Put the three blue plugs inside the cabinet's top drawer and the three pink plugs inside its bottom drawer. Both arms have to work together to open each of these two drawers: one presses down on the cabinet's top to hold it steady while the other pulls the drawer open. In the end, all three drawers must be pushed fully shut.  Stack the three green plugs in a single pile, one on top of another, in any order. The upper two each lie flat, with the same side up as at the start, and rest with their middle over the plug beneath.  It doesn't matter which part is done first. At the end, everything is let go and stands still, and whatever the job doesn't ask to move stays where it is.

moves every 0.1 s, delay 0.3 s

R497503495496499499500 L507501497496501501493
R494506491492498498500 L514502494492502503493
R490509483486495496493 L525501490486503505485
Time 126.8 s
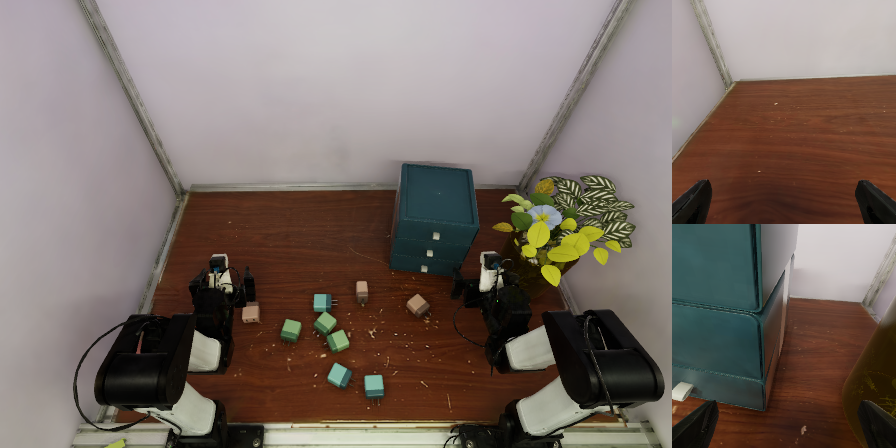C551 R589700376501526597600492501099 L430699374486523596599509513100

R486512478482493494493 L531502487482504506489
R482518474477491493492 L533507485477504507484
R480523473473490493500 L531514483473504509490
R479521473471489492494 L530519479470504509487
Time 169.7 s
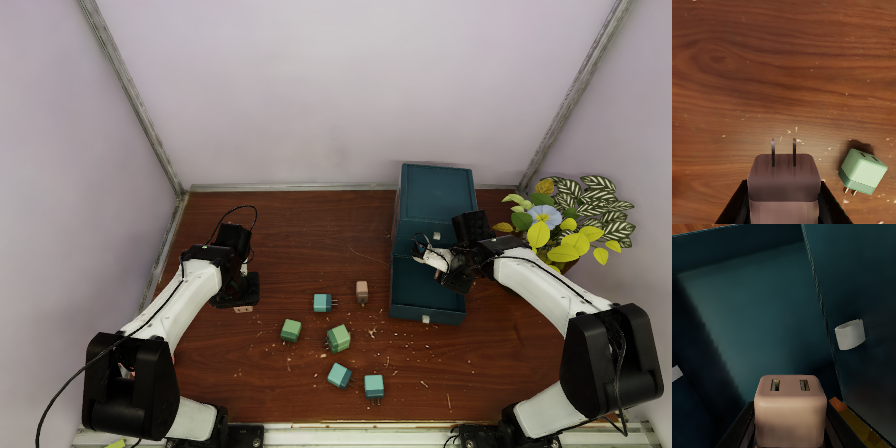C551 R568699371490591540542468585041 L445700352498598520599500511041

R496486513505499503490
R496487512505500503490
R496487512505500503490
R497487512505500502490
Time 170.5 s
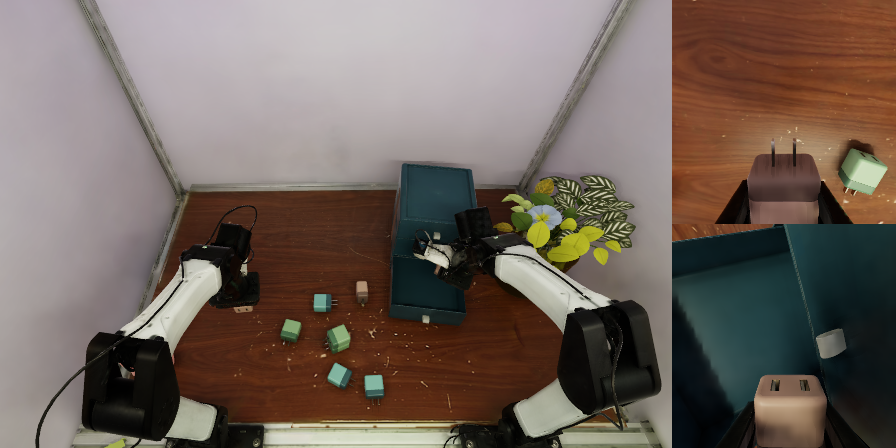C551 R568697375487589543540465585041 L445700352498598520599500511041

hold
hold
hold
R501514499
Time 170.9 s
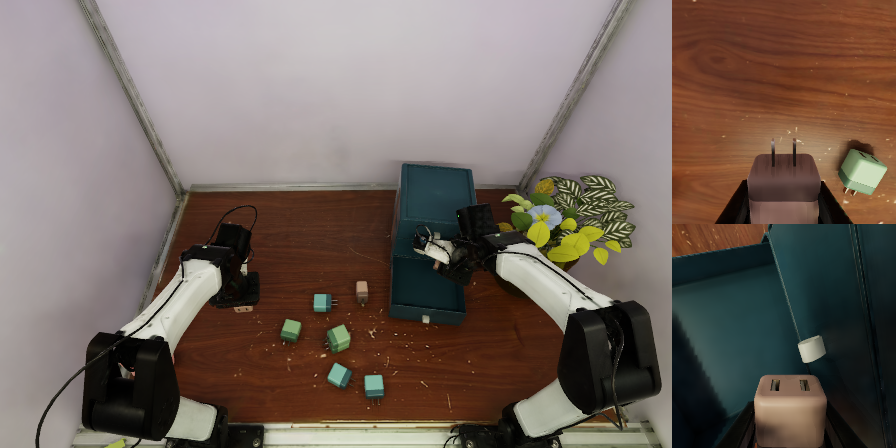C551 R568696376486588545541464584041 L445700352498598520599500511041

R501527499
R501537498
R501540498
R500525500
R500511503
R500502503
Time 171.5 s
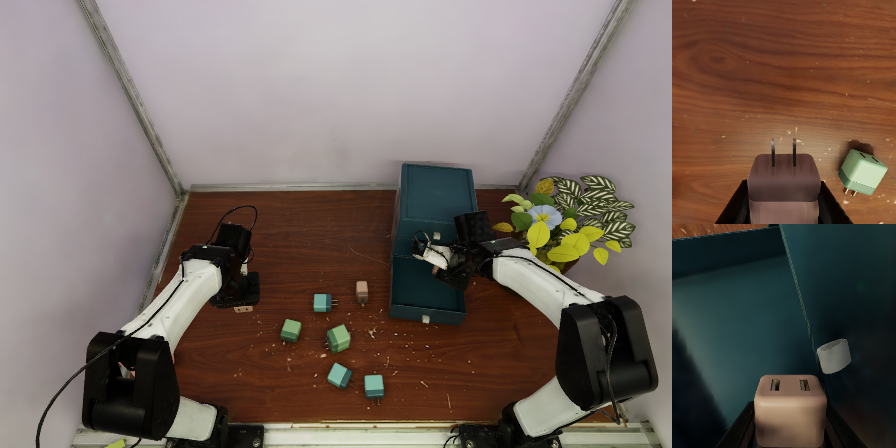C551 R568704375486589543541466585041 L445700352498598520599500511041

R500502500
R501504498
R501504497
R501504496
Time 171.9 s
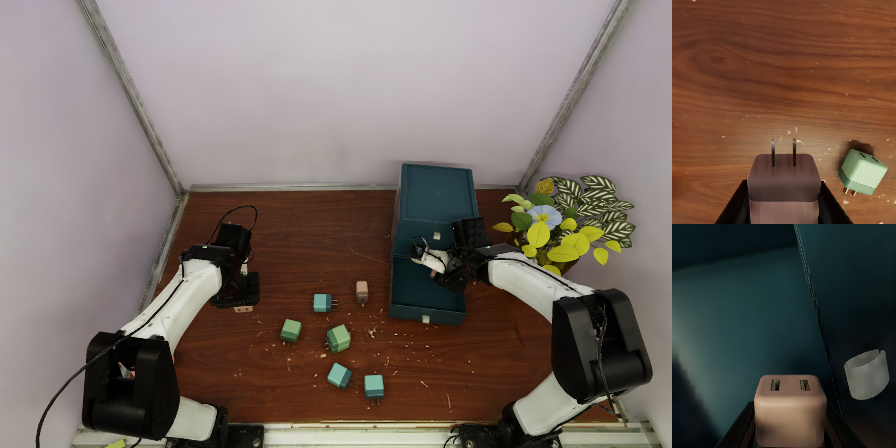C551 R568706376486588545541464584041 L445700352498598520599500511041

R501504496
R500512498
R500519499
R500523501
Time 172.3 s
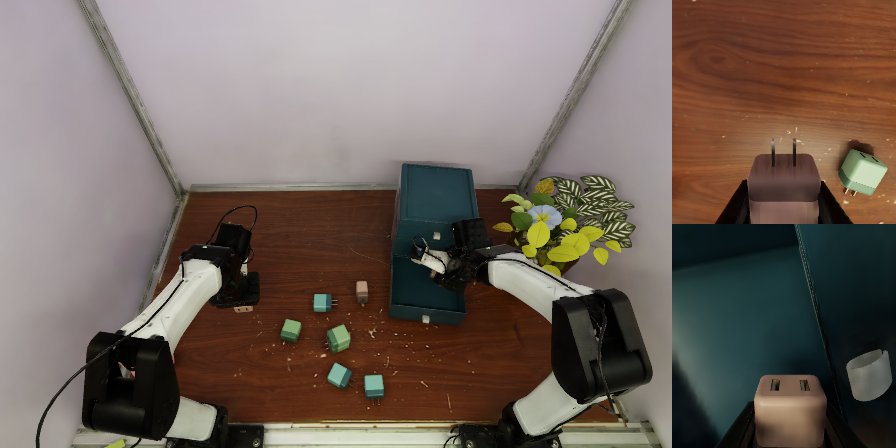C551 R568707376486588544541464584041 L445700352498598520599500511041

R500522502
R499515504
R499509505
R499504505
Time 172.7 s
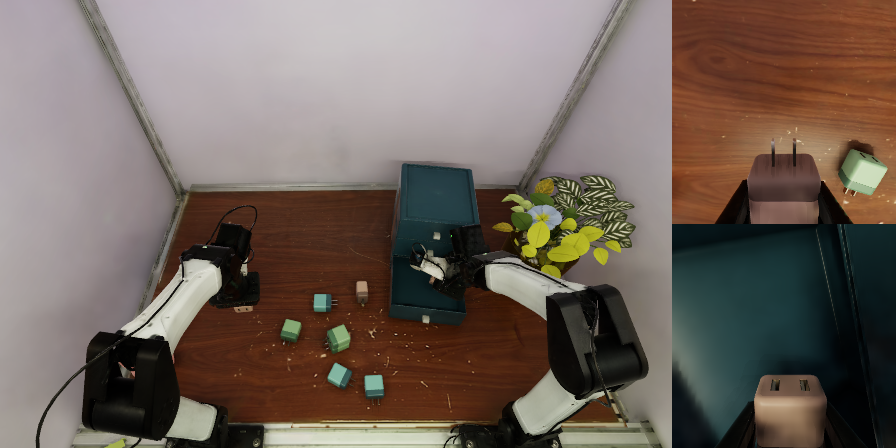C551 R568714374487590542541466585041 L445700352498598520599500511041

R499501504
R499501502 L511495502501505501490
L521490505501509502490
R500502500499500499514 L532483508501514502490
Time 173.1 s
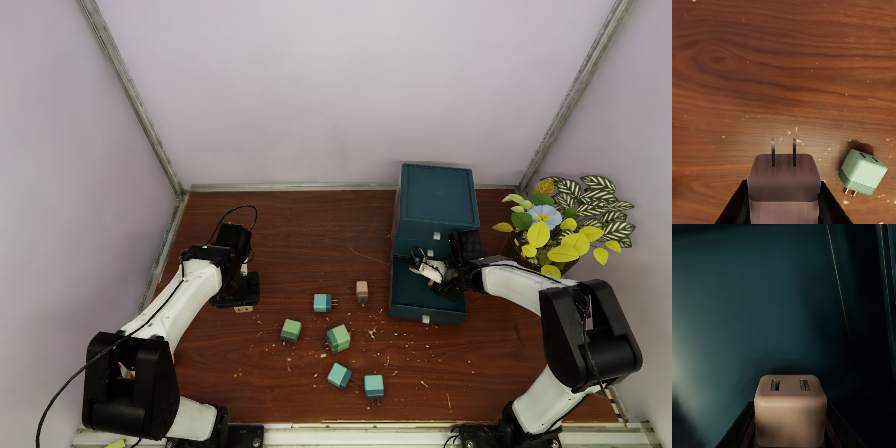C551 R568716375486589544541464584041 L445700352498598520599500511041

R500502500499500499511 L535480508500516503490
R500502500499500499509 L531482506500515504490
L530484502499515505490
L530486500499516505490
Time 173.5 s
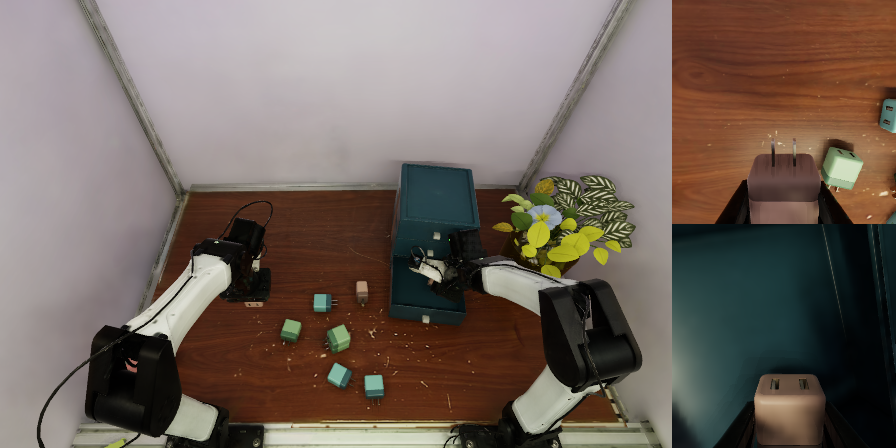C551 R568716376486589544541464584052 L455695355501597523600499498041

L529486500499516505490
R500492501 L531487500500517505490
R501485500 L532487500501517505490
R501480501 L531488499501516504490
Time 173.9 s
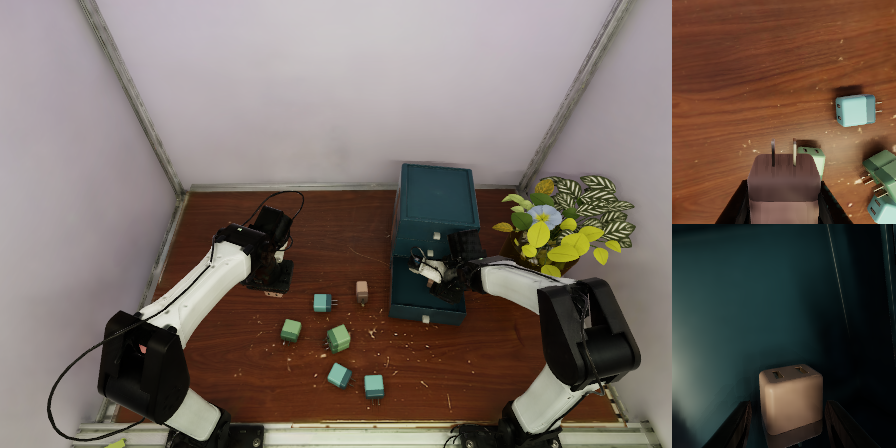C551 R568717375486589544541465584052 L467689358504597524598501480041

R501469501 L533489500502517504490
R501460500 L533490500502517504490
R501456499 L532491501503516504490
R502456493501501501500 L533493501503517504490
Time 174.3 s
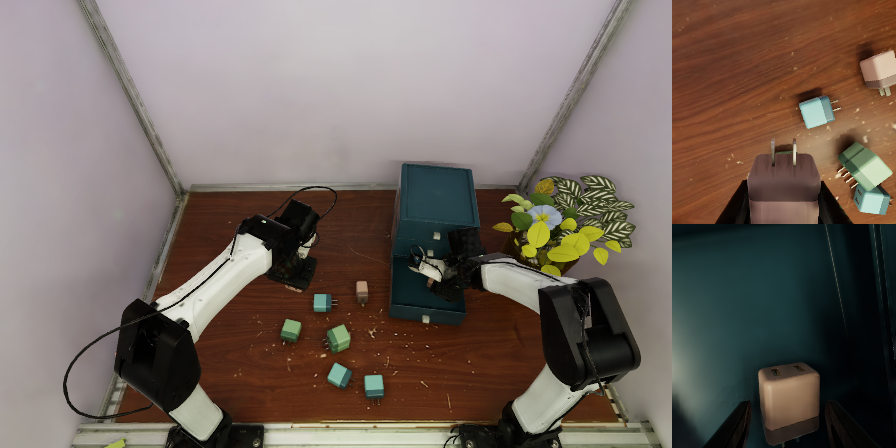C551 R568714375487590542541466585052 L480685359507596526593503463041

R503461485499503501500 L534494502504517504490
R503466482497503501500 L532495502504517504490
R504471471496507502500 L533497503505517503490
R505475462495511504500 L533498504506517503490
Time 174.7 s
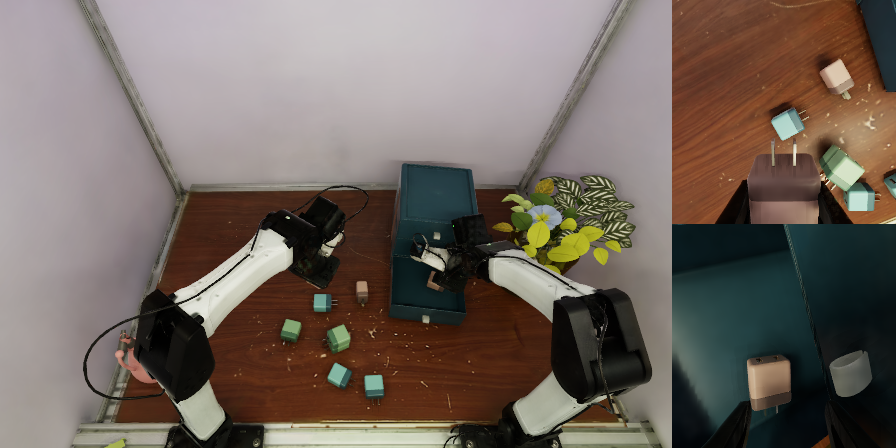C551 R568703376486589544541465584052 L493682359511595528585505447041

R506479455494513504500 L534498506506516503490
R508489449492515504500 L536499508507516503490
R509498446490516503500 L536500510508516503490
R511504443488517503500 L535502510508516503490
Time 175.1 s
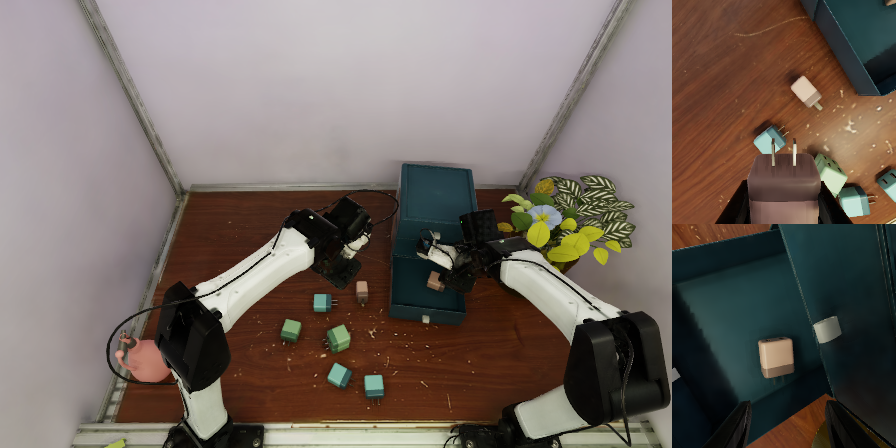C551 R569693369487589544548467581052 L505682359515595529574509433041

R509504455491514502500 L525501509507512502490
R509505456491514501500 L526502511507512502490
R510508455491514501500 L528503512507513502490
R511511449490516501500 L535505515508515502490
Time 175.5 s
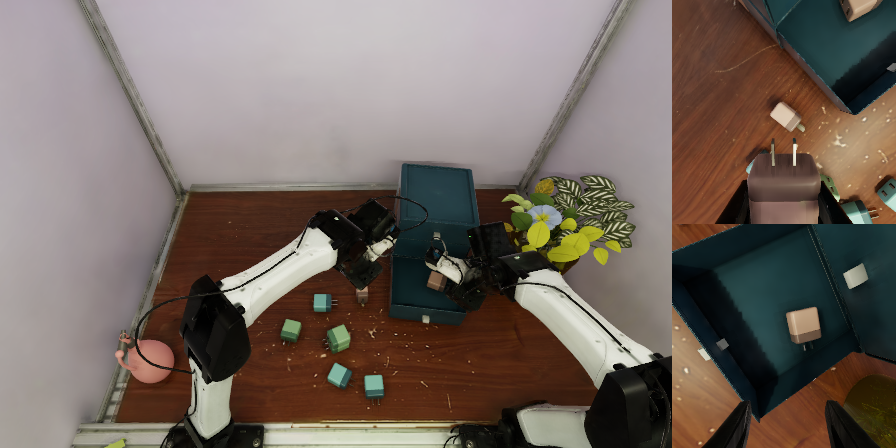C551 R571692354489592538560475576052 L516683361518593531562514423041

R510509458492513500500 L528505511507512502490
R508510458492513501500 L527508512507512503490
R507513457492513502500 L528508514508513503490
R507516450491514502500 L534509518509515503490
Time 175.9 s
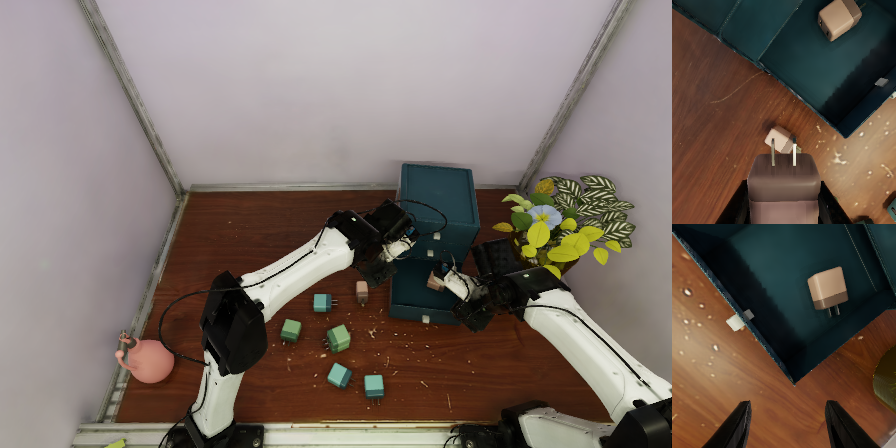C551 R573694342492594533569481570052 L526685364521592533552518416041

R506511460493511502500 L527509514507512503490
R504509466494510502500 L526511514507512504490
R503509472494509502500 L525511515507512504490
R502510472495507502500 L525510516507512504490
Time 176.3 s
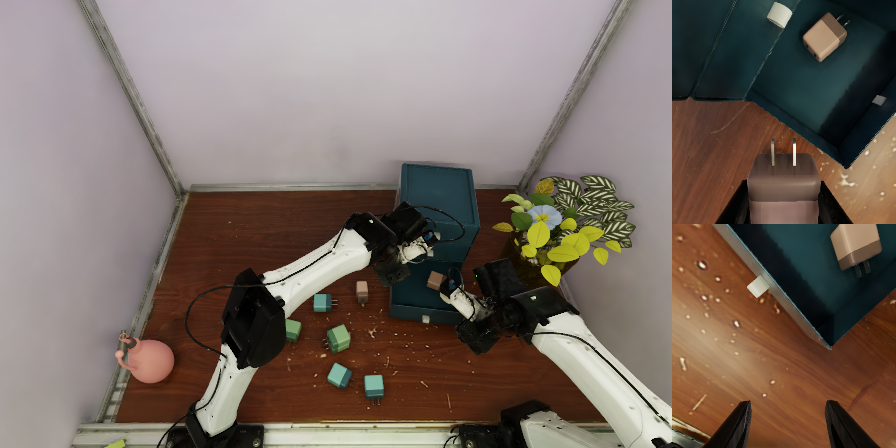C551 R574697331493596528576487564052 L535688367523591535540524411041

R502508475495507501500 L522512513506511504490
R502506480496505501500 L514510509504508504490
R502505486497504501500 L511508507504507504490
R503504489497503500500 L509507506503506504490
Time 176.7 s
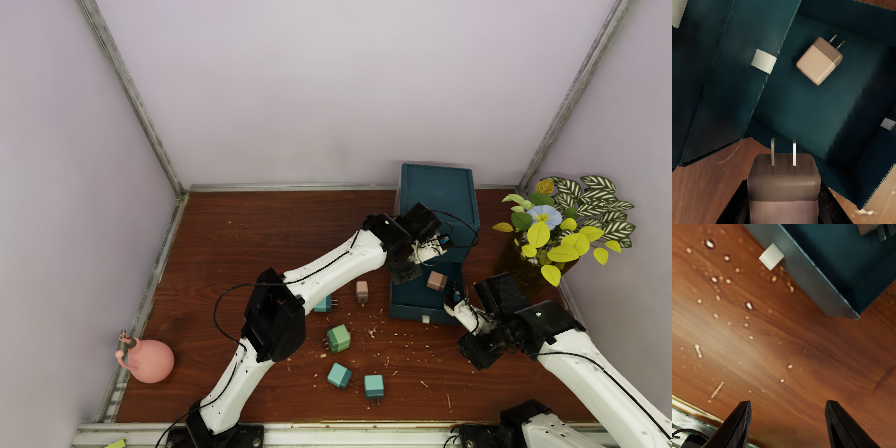C551 R575699324493596525580491559052 L543691372525589537529530409041

R502503491 L508506506503505504490
R502503493 L506508505502505504490
R502503493 L505509503502504504490
R501502494 L504509503502504504490
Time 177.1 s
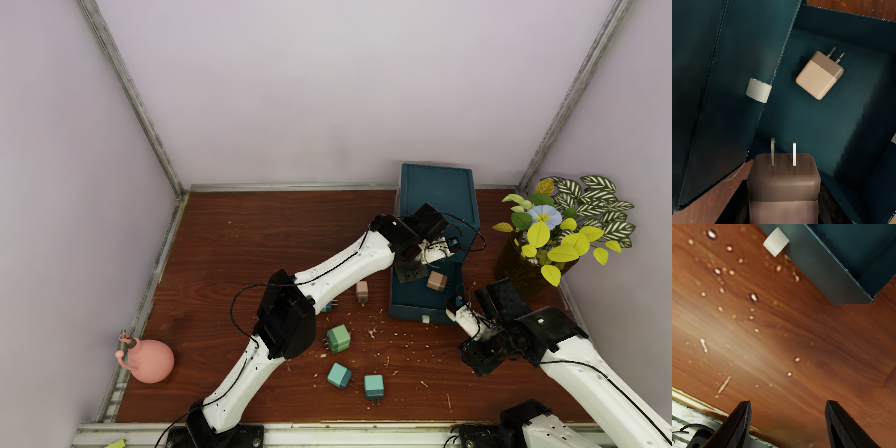C551 R575699322493597524582492557052 L547692374526589539523533409041

R501502494 L506509504502504503490
R501501496 L505507503501503503490
R501501498 L502506502501502503490
L499505501
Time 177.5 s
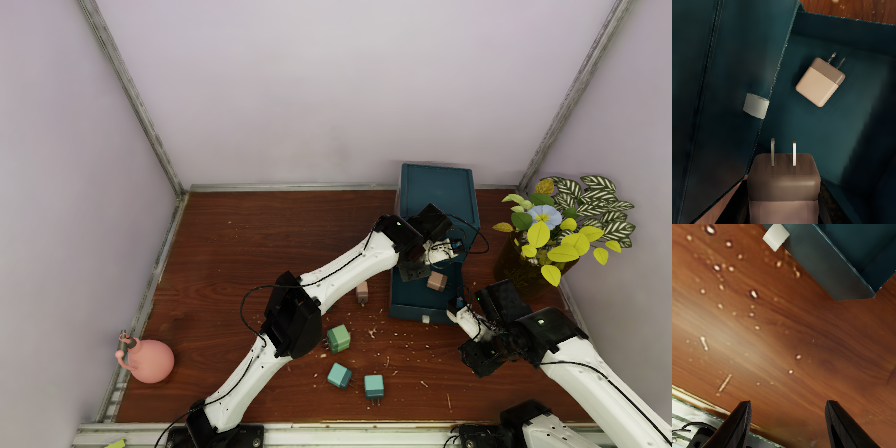C551 R575700321493597523582492556052 L549694375526588539519535408041

L497505499
L498504500
L498504500
L499504500
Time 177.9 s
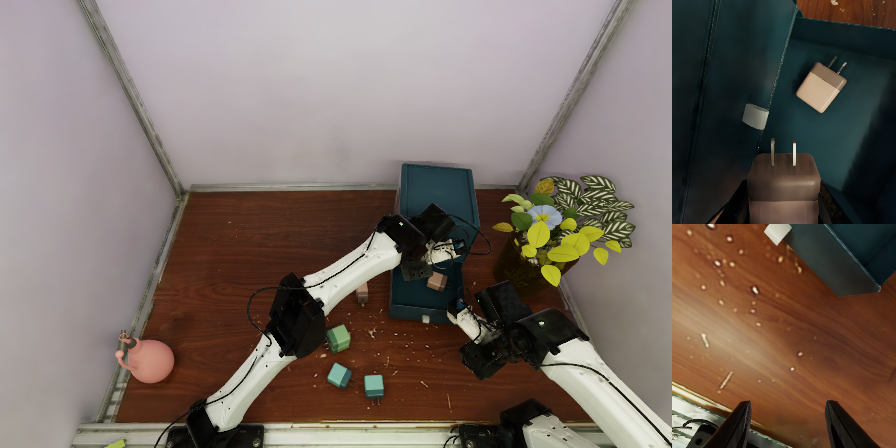C551 R575700321493597522582493556052 L550694375526588539518535408041

L499504500
L500504500
L500503500
L500503500
